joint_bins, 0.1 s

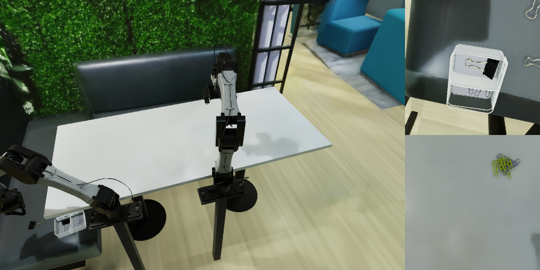R joints -14 76 97 -85 -6 -10, 267 -278 302, 45 -1 -89, -3 -100 -1, 92. L joints 70 144 112 -66 4 -38, 160 639 -43, 1 -15 -99, 95 32 -4, 40. Camera -618 23 963, 71 -19 -68, -25 -97 0

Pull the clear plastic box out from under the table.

128 128 128 128 128 128 255 130 134 134 128 130 123 110
